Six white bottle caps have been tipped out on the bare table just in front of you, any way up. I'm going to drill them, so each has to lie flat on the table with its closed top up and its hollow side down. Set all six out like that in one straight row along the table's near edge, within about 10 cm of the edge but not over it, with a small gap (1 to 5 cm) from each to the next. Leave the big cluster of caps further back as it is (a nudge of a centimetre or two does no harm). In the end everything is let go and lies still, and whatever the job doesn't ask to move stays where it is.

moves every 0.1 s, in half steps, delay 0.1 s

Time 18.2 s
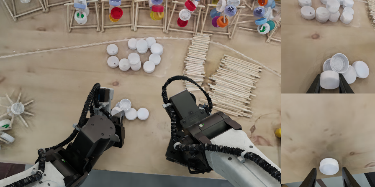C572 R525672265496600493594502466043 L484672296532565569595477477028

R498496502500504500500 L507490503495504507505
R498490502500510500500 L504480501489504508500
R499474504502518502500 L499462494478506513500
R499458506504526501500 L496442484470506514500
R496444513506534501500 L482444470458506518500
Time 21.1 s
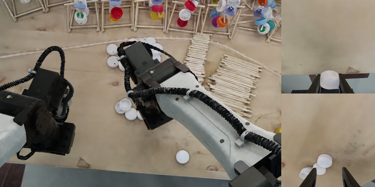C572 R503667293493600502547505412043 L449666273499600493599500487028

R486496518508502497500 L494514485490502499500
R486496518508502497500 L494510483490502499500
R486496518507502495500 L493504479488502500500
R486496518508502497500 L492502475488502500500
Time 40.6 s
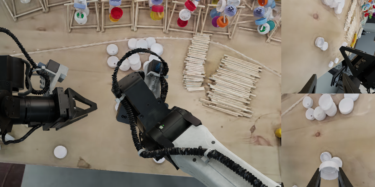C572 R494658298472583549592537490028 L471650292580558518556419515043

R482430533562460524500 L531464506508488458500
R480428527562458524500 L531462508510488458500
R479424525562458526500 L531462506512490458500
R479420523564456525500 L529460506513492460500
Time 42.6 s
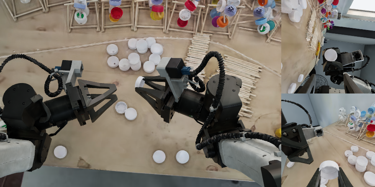C572 R497644305410515541543521588028 L485641300593508536503401513046

R495444493542480510500 L516462512518504496500
R495448493538482509500 L511470509516504496500
R497450492538484509500 L511474507514504496500
R497452492537482507500 L511474507512504496500
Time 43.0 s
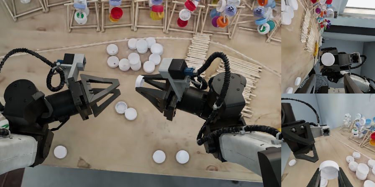C572 R497642305407510535536515592028 L487638302594505535502400509046

R497454492537484507500 L513472506512504496500
R497456492531486506500 L511474505512504496500
R497462490527490506500 L508482499510502497500
R497464490525492505500 L506486497508502497500
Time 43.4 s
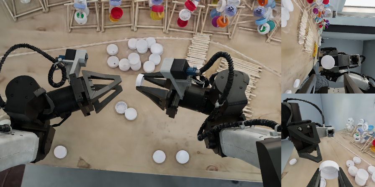C572 R497640305405506531531510594028 L488637303594504534502400506046

R497468492523496505500 L506484497508502497500
R497468494521496503500 L504484497508502497500
R497468494521496503500 L504482497508502497500
R497470494519496503500 L504482497508502497500
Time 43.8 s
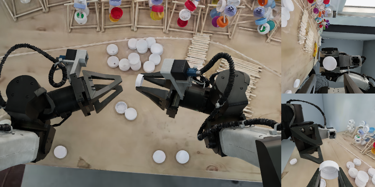C572 R497639305405505530530508595028 L488637303594504534502400507046

R499470494519498503500 L504482497508502497500
R499470494519498503500 L504482497508502497500
R499470494519498503500 L504484497508502497500
R499470494519498503500 L504484497508502497500
R499470494519498503500 L504486497508502497500
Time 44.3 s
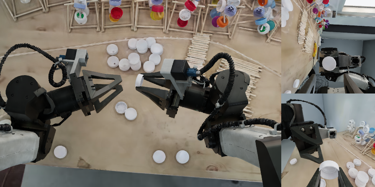C572 R497639305405505530530507595028 L488636303594503534502400506046

R499472494517498504500 L504490497506502499500
R499476494514498502500 L503492495
R499482494510498503500 L503492495
R499486494508498501500 L501494496
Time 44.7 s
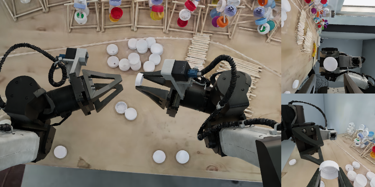C572 R497638305404503529530504595028 L488636303594503533501400505046

R499486496506498501500 L501494496
R499488496506500501500 L501494496
R499488496 L502494498
R500488498 L501494496
R500488498 L502494498
R499488496 L502494498
R499488496 L502494498
R499488496 L501494496
R499488496 L502494498
R500492498504500501500 L518494499504506499500
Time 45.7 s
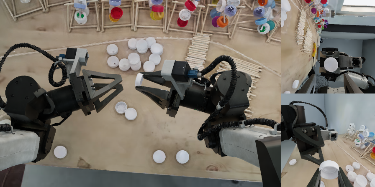C572 R497637304404503529529503596028 L488636303594503533501400505046

R500498498500500500500 L535492503504512499500
L547494505504516499500
L548502507502516500500
L539508507498512500500
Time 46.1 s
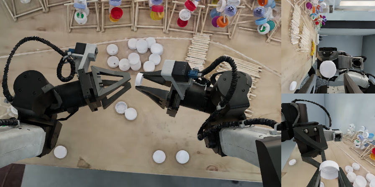C572 R497637304404502529529502596028 L495634304597501526501400502046

L531510504498510500500
L518508501
L510508501
L504506499
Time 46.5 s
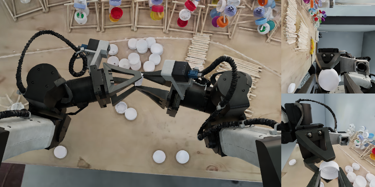C572 R497637304404502529529502596028 L499634305598501522501400502046

L504506501
L502506502498500500477
L502506502498500500477
L500506502498500500488
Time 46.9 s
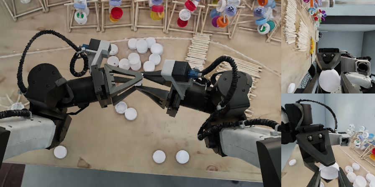C572 R497637304404502529529502596028 L499634304598501522501400502028

L500506502498500500495
L500506502498500500495
L500506502498500500495
R500504500498500500518 L500506502500500500505
R500502500500500500518 L500506502
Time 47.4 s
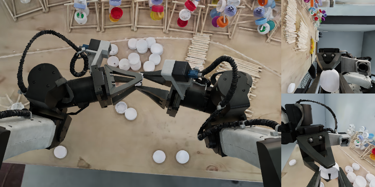C572 R497637304404503529529502596035 L499635305598502522501400502028

R500502500500500500510
hold
hold
hold
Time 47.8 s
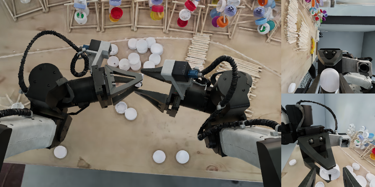C572 R497637304404503529529502596045 L499635305598502522501400503028

R513502494 L483500494500500502500
R529502490500500498500 L464500489501498506500
R529506488497500490500 L458506478498496516500
R521506489496500482500 L457512466498494527500
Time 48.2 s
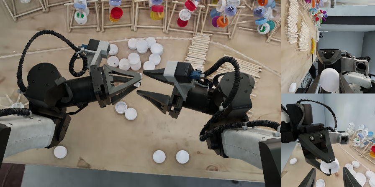C572 R500637304405504531531503595045 L496635306597503524503400501028

R505514489492500473500 L461524451495492539500
R497528492487500467500 L462548447488490546500
R492536499485502462500 L456570448481484553500
R489540506484504458500 L453580450478482558500
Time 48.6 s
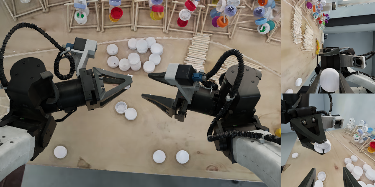C572 R501638302406517531531501595045 L492632300594517528519402496028

R484542500483504454500 L451576450478480560500
R484540498483504452500 L451564450482482561500
R488538498483506452500 L451556450486482561500
R490534499485506452500 L450552446486484561500
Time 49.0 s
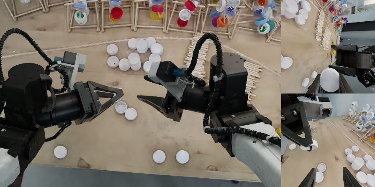C572 R498643302413539530533502594045 L486638296583542537543410504028

R492532499485506452500 L450552444486484561500
R492528501487506451500 L446548445488482560500
R492526501487506451500 L444546447491482562500
R492528501487506451500 L440542448491482562500
